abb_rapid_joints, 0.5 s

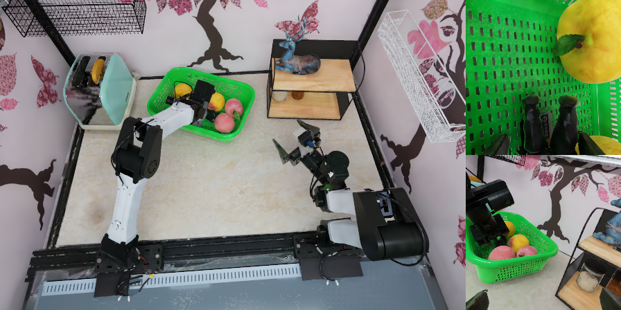R joints 3 73 5 71 -29 -14, 308 -208 185, 85 53 5, 49 -82 28, 94. L joints -28 136 104 -25 -25 -89, 536 97 37, 63 15 -76, 74 -41 54, 57. Camera -140 -16 882, 48 -2 -88, -7 -100 -1
T_ROB_R: MoveAbsJ [2.8,72.9,5.2,71.0,-29.2,-14.1], vmax, fine, tool0;
T_ROB_R: g_MoveTo 94.2;
T_ROB_L: MoveAbsJ [-28.4,136.1,103.6,-24.9,-25.2,-89.0], vmax, fine, tool0;
T_ROB_L: g_MoveTo 57.4;

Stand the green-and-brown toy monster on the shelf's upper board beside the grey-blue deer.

T_ROB_L: MoveAbsJ [-27.7,138.3,104.7,-23.1,-25.9,-88.1], vmax, fine, tool0;
T_ROB_L: g_MoveTo 58.1;
